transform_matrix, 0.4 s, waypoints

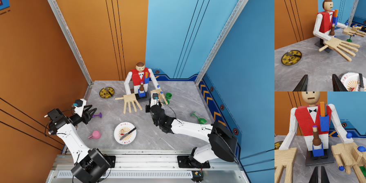R 346 -31 238, 97 16 -18, 15 -99 -8, 6. L 246 337 286, 80 -55 -25, -57 -82 0, 41. Camera -123 55 885, 64 1 -77, 0 -100 -1
right matrix: 0.186 0.149 0.971 0.346 -0.052 -0.986 0.161 -0.031 0.981 -0.080 -0.176 0.238; gripper: 0.006
left matrix: 0.204 -0.569 0.797 0.246 -0.146 -0.823 -0.550 0.337 0.968 -0.004 -0.250 0.286; gripper: 0.041

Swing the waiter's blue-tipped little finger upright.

right matrix: 0.199 0.031 0.980 0.324 -0.038 -0.999 0.039 -0.056 0.979 -0.045 -0.197 0.167; gripper: 0.005
left matrix: 0.205 -0.568 0.797 0.246 -0.145 -0.823 -0.550 0.337 0.968 -0.003 -0.251 0.286
